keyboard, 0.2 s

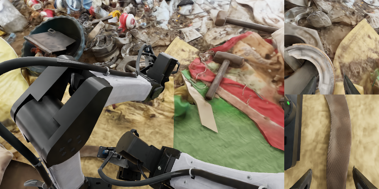R -98 547 52, -63 78 9, 16 1 99, 66. L 28 499 400, 2 59 80, 97 -21 13, 43. Camera 570, -4 87 49, 100 4 0

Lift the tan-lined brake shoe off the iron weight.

R> s1 x1 L> x1
